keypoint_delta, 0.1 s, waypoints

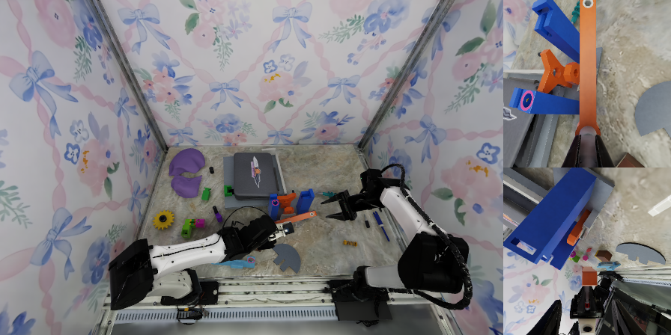R 286 723 368, -75 65 10, 30 47 -83, 49. L 78 752 309, 53 65 55, 28 48 -83, 13. Camera 900, 0 78 62, 100 0 0

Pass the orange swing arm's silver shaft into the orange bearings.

R495501492495494499497496490 L501494502501493508508506486
